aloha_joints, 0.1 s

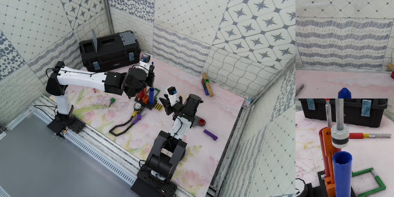R joints 3 84 47 2 -63 -32, 339 -134 193, 31 91 -27, 95 -33 -2, 26. L joints -62 105 96 -13 -64 -18, 362 -42 348, 98 5 -18, 5 -100 -1, 7. Camera -131 -339 964, 46 30 -84, 54 -84 0
[-1.083, 1.831, 1.684, -0.226, -1.109, -0.311, 0.08, 0.056, 1.469, 0.816, 0.030, -1.100, -0.565, 0.29]

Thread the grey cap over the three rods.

[-1.079, 1.827, 1.647, -0.188, -1.105, -0.308, 0.00, 0.056, 1.469, 0.816, 0.030, -1.101, -0.565, 0.30]
